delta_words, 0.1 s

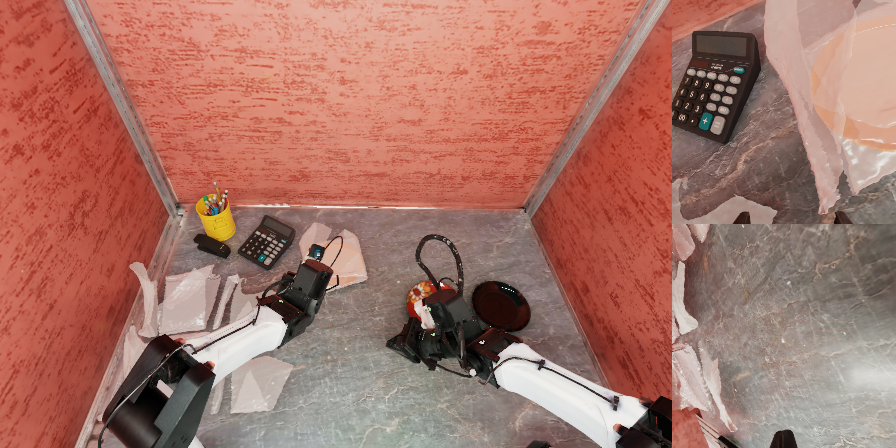R 135 772 315, -64 72 27, 66 69 -30, 0. L -73 754 463, -7 63 78, 93 32 -17, 39. Camera 870, 1 76 65, 100 -2 0

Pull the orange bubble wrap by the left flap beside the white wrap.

R right 0 tipaway 0 L right 13 up 12 away 9 tipaway 2 ccw 9 tipleft 7 open 40
